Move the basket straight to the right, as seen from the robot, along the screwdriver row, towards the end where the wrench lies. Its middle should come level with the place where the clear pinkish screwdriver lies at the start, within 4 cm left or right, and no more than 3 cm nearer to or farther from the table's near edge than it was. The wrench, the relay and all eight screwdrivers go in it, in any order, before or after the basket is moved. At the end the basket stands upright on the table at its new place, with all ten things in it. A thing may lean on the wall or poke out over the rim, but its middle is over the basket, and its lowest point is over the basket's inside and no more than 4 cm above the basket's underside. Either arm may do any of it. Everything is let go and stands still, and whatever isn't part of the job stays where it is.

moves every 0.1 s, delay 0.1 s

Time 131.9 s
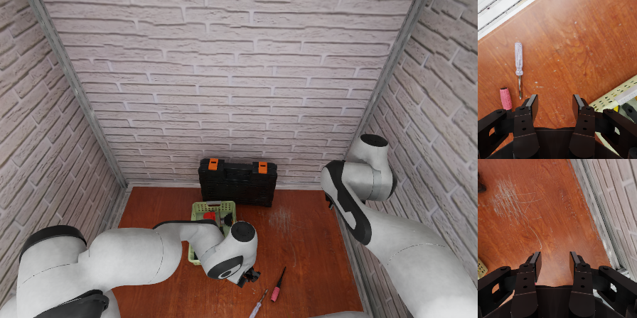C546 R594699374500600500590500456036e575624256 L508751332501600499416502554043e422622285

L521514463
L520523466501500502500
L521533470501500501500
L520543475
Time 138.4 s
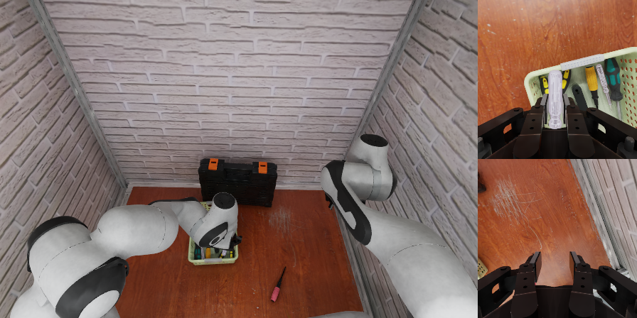C546 R594699374500600500590500456036e575624256 L490754366499600502402499518016e425623294

L488505551497493499490
L489512551497493499490
L489517551497493499490
L490526549497493499490
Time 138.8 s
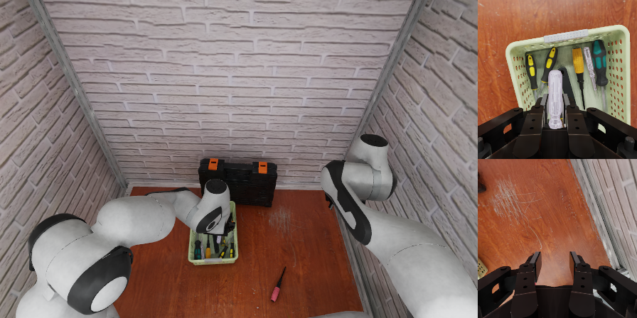C546 R594699374500600500590500456036e575624256 L484752379499600502400499510016e426624298

L491532548498493499490
L494541542498493499490
L498545537499493499490
L502540529499495499490
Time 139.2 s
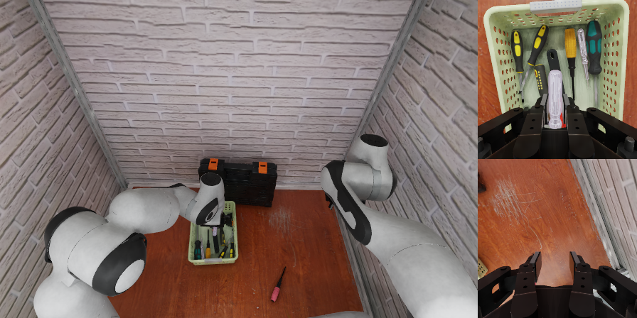C546 R594699374500600500590500456036e575624256 L478758389499600501400499501016e430627305

L505538524499497499490
L506533520
L507530518500498498490
L506527517
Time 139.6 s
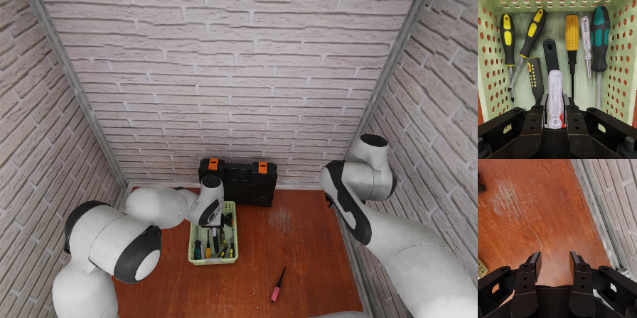C546 R594699374500600500590500456036e575624256 L477767392498600500400498497016e435631311

L506523516
L506521515
L507520514
L507520513
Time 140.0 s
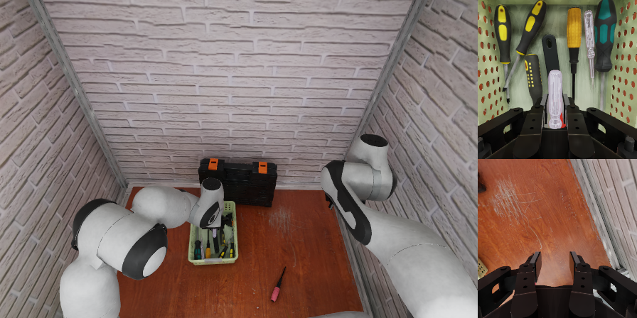C546 R594699374500600500590500456036e575624256 L477771393498600501400498496016e438633314

L507520513
L507521512
L508518512
L508516512
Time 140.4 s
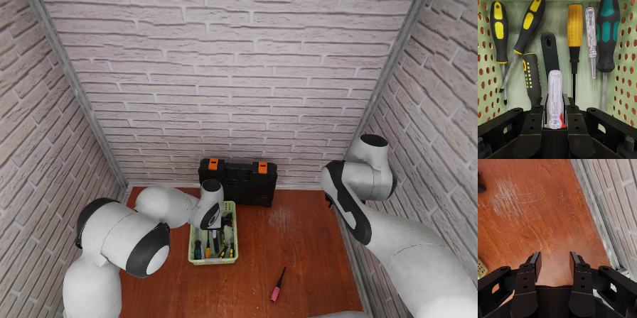C546 R594699374500600500590500456036e575624256 L477774393498600501400498496016e439634315

L508513512
L508512512
L508511512
L507511512
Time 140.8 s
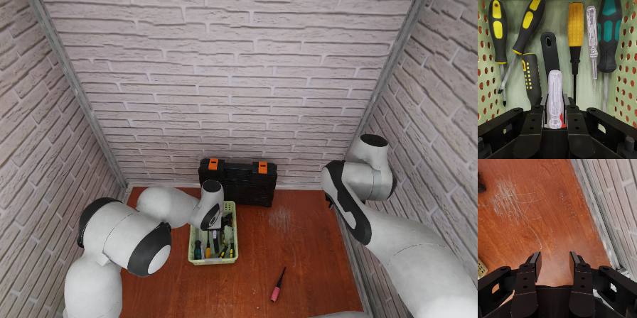C546 R594699374500600500590500456036e575624256 L477775393498600501400498496016e439634316

L506511511
L504510508
L502506504
L501502501
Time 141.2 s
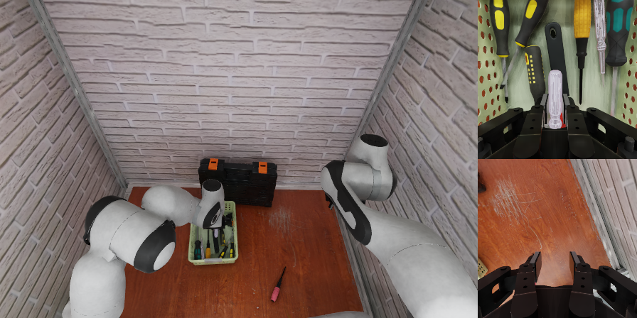C546 R594699374500600500590500456036e575624256 L479777396499600500400500496016e441637318

L501498499
L500495498
L499496498
L499496497
L499496497
L499496497
L499496497
L499496497
L499497497
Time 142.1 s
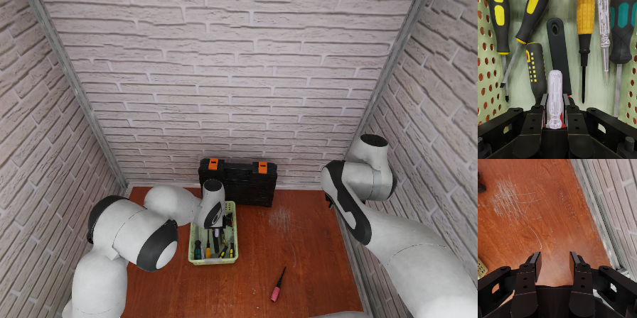C546 R594699374500600500590500456036e575624256 L479778397500600501400500496016e442637319

L498498496
L498499496
L498500496
L498500496
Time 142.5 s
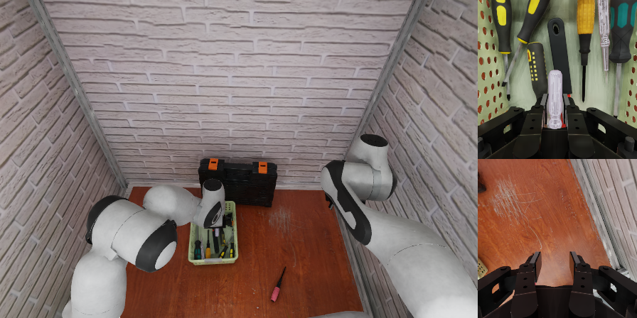C546 R594699374500600500590500456036e575624256 L479777397500600501400500496016e441637319

L499500497
hold
hold
hold
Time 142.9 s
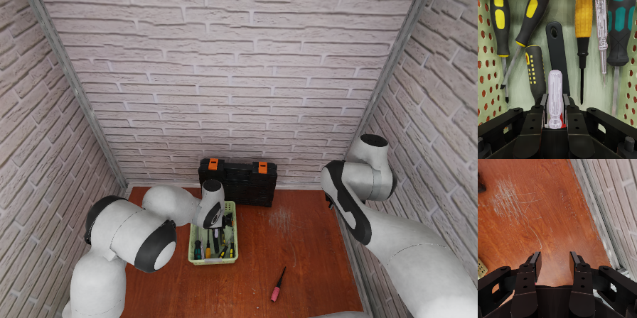C546 R594699374500600500590500456036e575624256 L479777396500600500400500496016e441637318

hold
L500500501500500500514
L500500501500500500513
L502485499500500500513
L503469497500501500505
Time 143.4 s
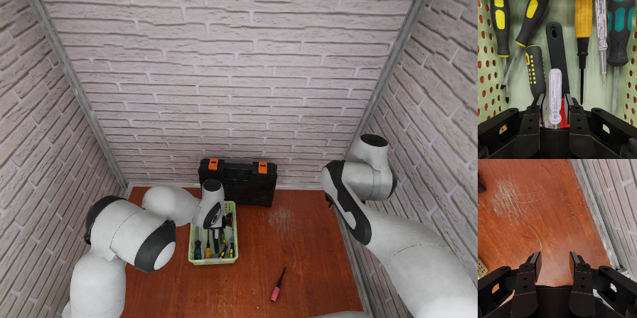C546 R594699374500600500590500456036e575624256 L479777396500600500400500496027e441636318

L512454489500503500519
L519444482500506500519
L524451475501507501518
L525463470502507502506
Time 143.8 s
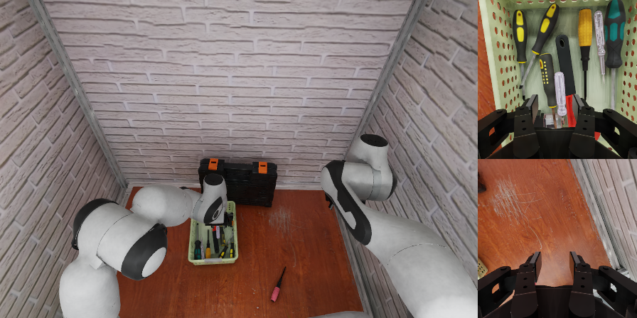C546 R594699374500600500590500456036e575624256 L483765393502600498400502500046e437632312

L526479467502506502500
L526491466502505503500
L527498467502505503500
L527501468502505503500
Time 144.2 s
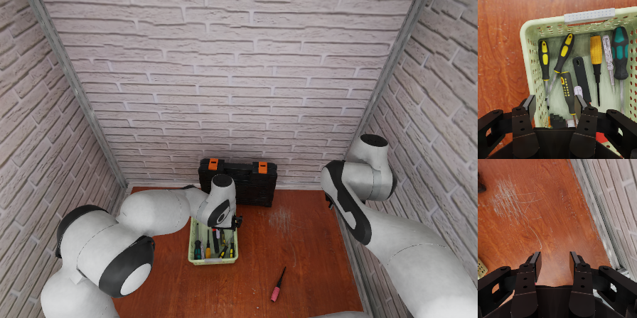C546 R594699374500600500590500456036e575624256 L493757383502600498400502507049e434628305

L528501469502505503500
L529501470502505502500
L529500471502505502500
L529500471502506502500
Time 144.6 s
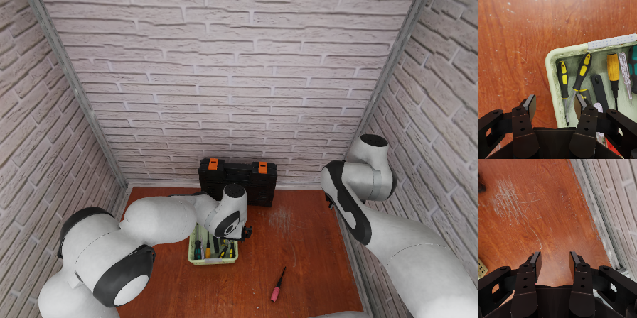C546 R594699374500600500590500456036e575624256 L503757371502600498401502514049e435627302

L529500471503506502500
L529500471503505502500
L530500471503505502500
L531500472503505502500
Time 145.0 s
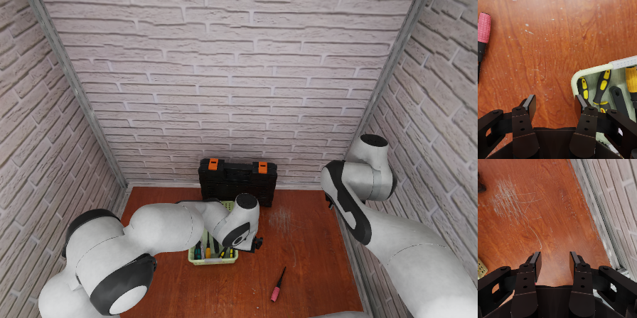C546 R594699374500600499590500456036e575624256 L512757361501600498402502520049e437627300

L532499473503505501500
L533499474503505501500
L535499475503505501500
L537500476503505501500
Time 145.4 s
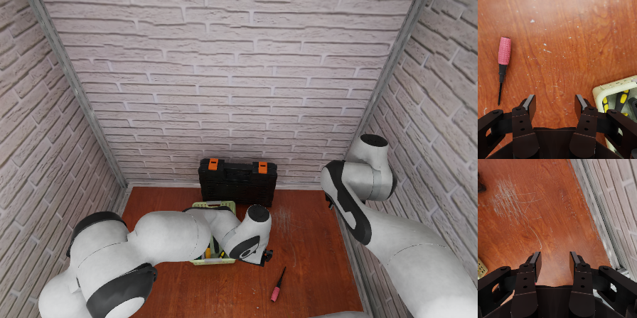C546 R594699374500600499590500456036e575624256 L521757349501600497404502527049e439627297

L538501476503505502500
L539503477503506502500
L540509478503506502500
L541515479502505502500
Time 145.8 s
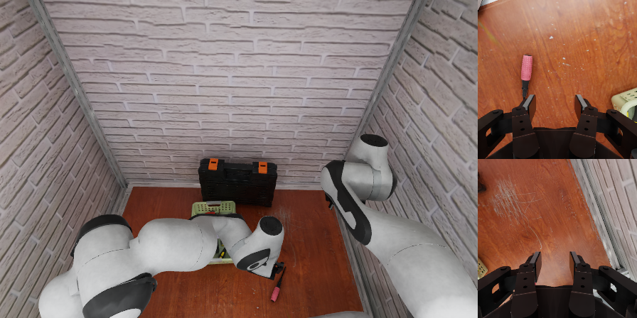C546 R594699374500600499590500456036e575624256 L530755338502600498406502533049e441628295

L538528482502505502500
L536538486502505502500
L530548492502505502500
L527554498503505501500
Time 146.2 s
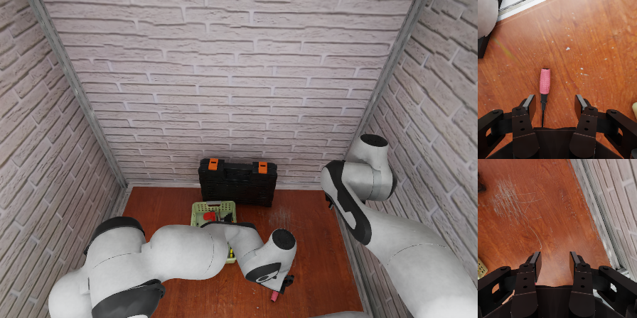C546 R594699374500600499590500456036e575624256 L537759329501600498408502539049e446630295

L522556503503505501500
L519553506503504500500
L517545507502504500500
L515537508502503500500
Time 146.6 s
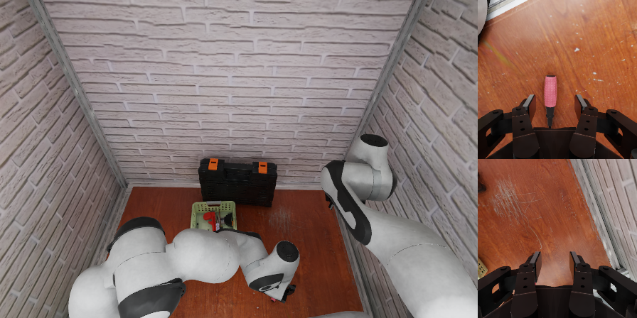C546 R594699374500600499590500456036e575624256 L540772327500600498410500543049e455635298

L515531508502503500500
L514526508502502499500
L514524508502502499500
L513522508502502499500
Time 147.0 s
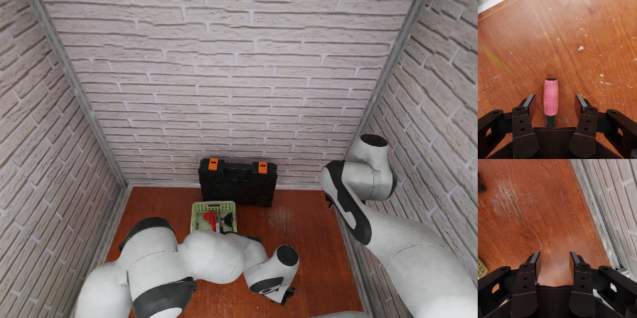C546 R594699374500600499590500456036e575624256 L540779327499600498410500544049e459639300

L512521508502502499500
L512520508502502499500
L512521508502502499500
L512521508502502499500
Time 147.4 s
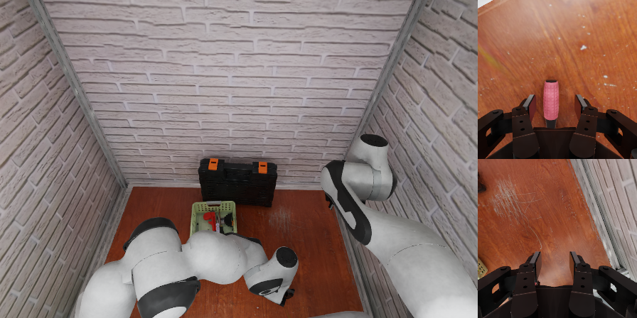C546 R594699374500600499590500456036e575624256 L541782327499600498410500544049e461640301

L512518508502502499500
L512515508502502500500
L512513508502502500500
L512511508502502499500
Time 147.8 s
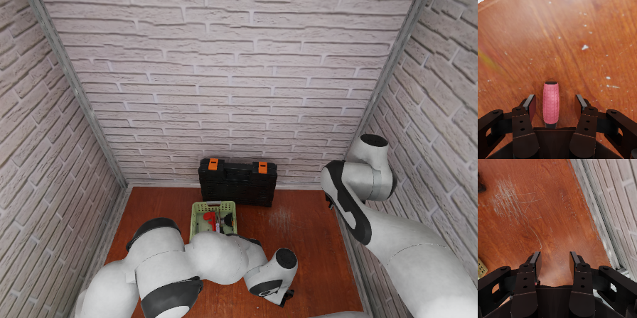C546 R594699374500600499590500456036e575624256 L541784327499600498411500545049e462641301

L511511508
L511511508
L510511507
L507509506
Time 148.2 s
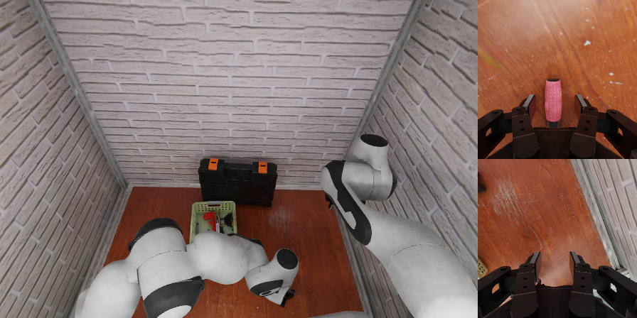C546 R594699374500600499590500456036e575624256 L542785328500600499411500546049e463642302

L504506504
L501502503
L499498502
L498496501
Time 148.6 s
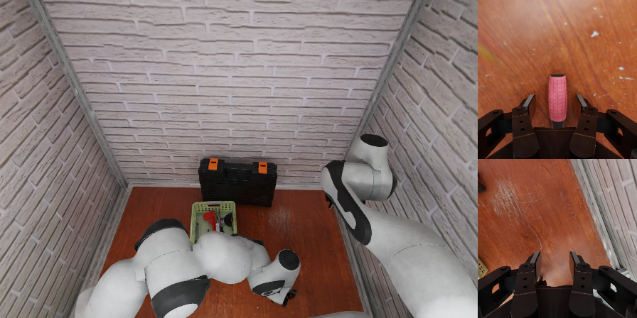C546 R594699374500600499590500456036e575624256 L544788329500600499412500547049e465645303

L498496499
L498496498
L498496498
L498496498
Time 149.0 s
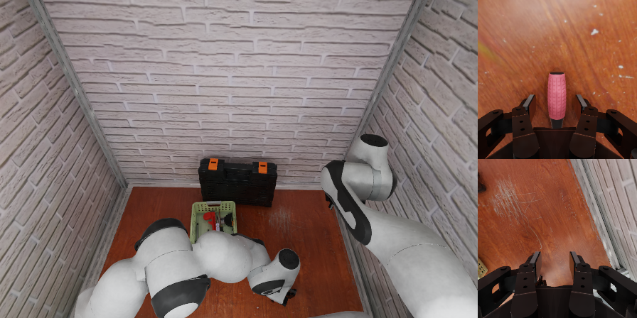C546 R594699374500600499590500456036e575624256 L544788330500600500411500546049e465645303

L498496498
L498496498
L498497498
L497498497
L496499497
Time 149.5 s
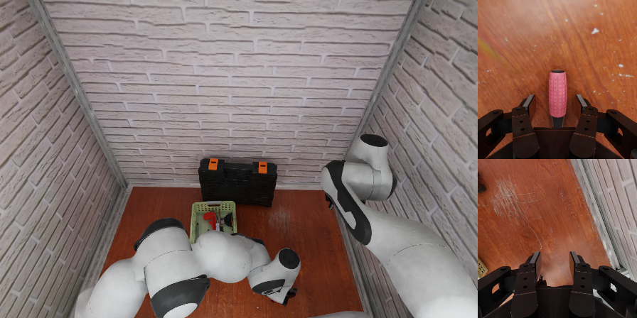C546 R594699374500600499590500456036e575624256 L545787330501600500411501546049e465645303

L496500497
L496500498
L497500499
hold
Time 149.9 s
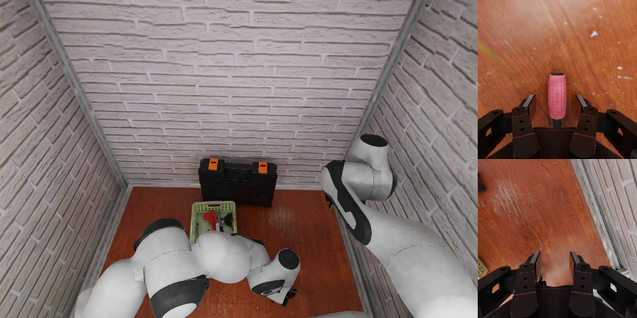C546 R594699374500600499590500456036e575624256 L544787329500600500411501546049e465644303

hold
hold
hold
L500500500500500501460
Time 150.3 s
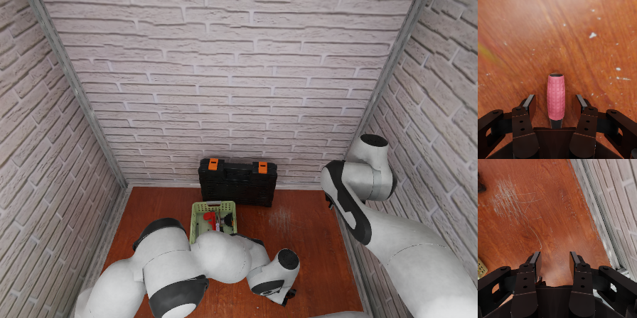C546 R594699374500600499590500456036e575624256 L544787329500600500411500546049e464644303

L500499500500500501460
L500499500500500501460
L501499500501500500468
L501485501501499500479
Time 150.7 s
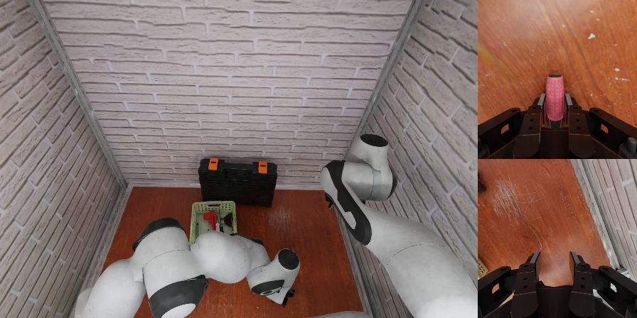C546 R594699374500600499590500456036e575624256 L543787329500600499411500546021e464644302

L500470502500499500479
L494449506500495502479
L489432510499491503490
L479431517499488504490
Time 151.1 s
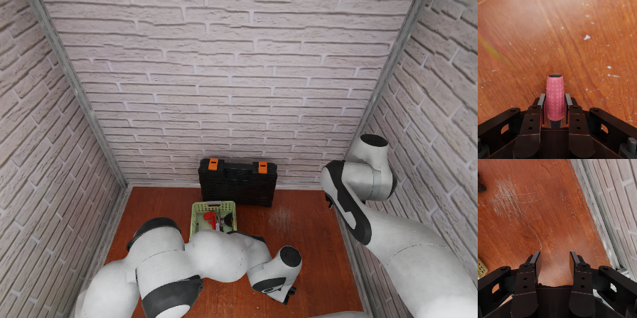C546 R594699374500600499590500456036e575624256 L543779330498600500410498544021e460640301

L472437524498487503490
L466456527498488503490
L463473527497489502490
L463488525497489502490
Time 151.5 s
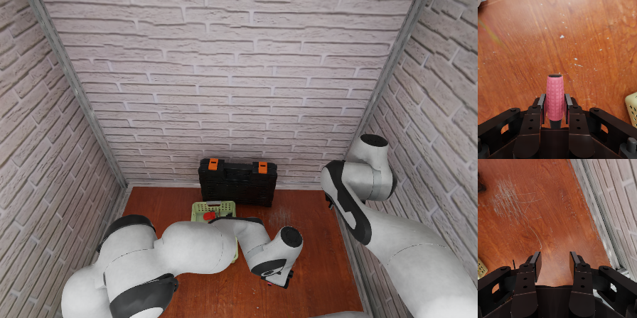C546 R594699374500600499590500456036e575624256 L536760338493600501406493534021e449632298

L464497523497489502490
L465501523497490502490
L465503524497490501490
L465502525497490501490
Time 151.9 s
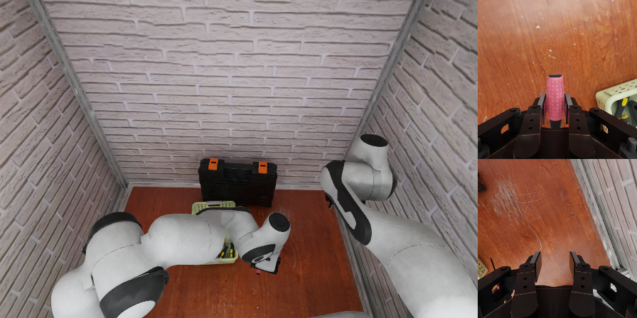C546 R594699374500600499590500456036e575624256 L524758347489599500403489524021e444630298

L465502526497490501490
L465501526498490502490
L465500526498491502490
L466501526498491502490
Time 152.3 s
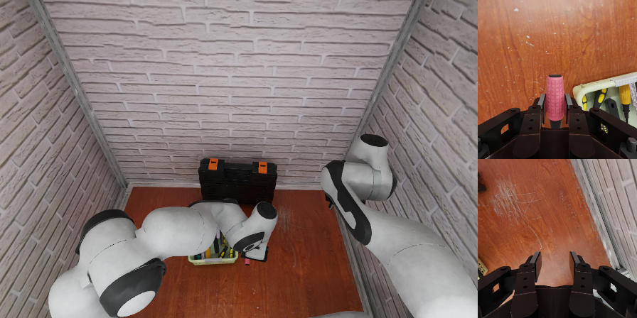C546 R594699374500600499590500456036e575624256 L513759356486599497402486514021e442629300

L466501527499491502490
L465501528499491502490
L465501529500492502490
L464501529500492502490
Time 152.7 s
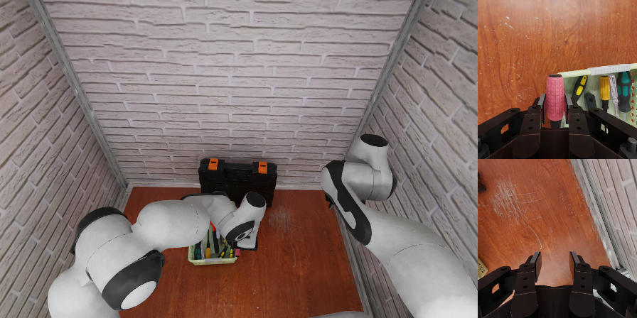C546 R594699374500600499590500456036e575624256 L502759365483598495402483504021e440629302

L464501530500492503490
L464502530500492503490
L465502530501492503490
L466503532501492503490
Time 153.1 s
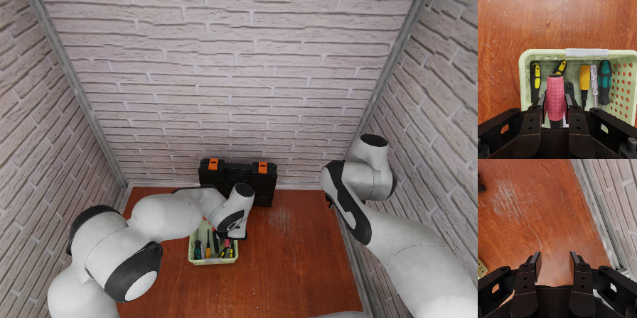C546 R594699374500600499590500456036e575624256 L491759374480598494402480495021e438629305

L467504532501492504490
L467504533501492504490
L468505535501492504490
L469509537501492504490
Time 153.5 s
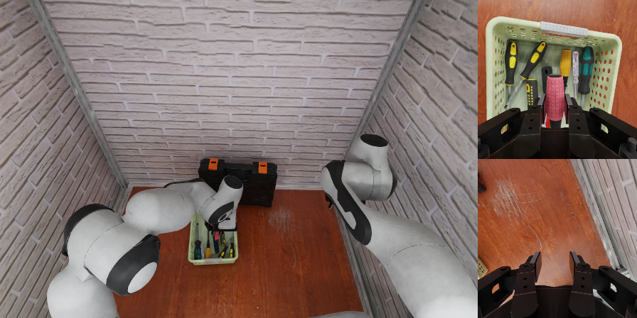C546 R594699374500600499590500456036e575624256 L479759382478597493404477486021e436629307

L470513539501492505490
L476525535501492505490
L483533530501492505490
L492533524500495504490
